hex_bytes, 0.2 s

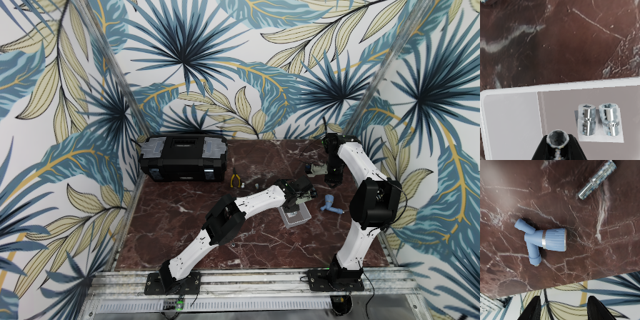R 413 754 454, 25 96 -9, 33 0 94, 38. L 236 841 402, 28 91 31, 17 27 -95, 15. Camera 896, 1 79 61, 100 -1 0

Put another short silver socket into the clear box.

80080080080080080094A7F780782081A8177E5FFF
